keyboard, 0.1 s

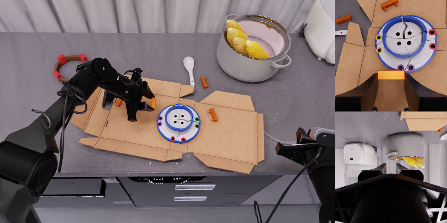R 338 510 246, 17 40 90, -98 -1 19, 17. L -54 609 405, 55 83 13, -6 19 -98, 37. Camera 711, 0 85 52, 100 0 0

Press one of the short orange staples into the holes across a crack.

R> x1 L> d1 f1 w1 x37
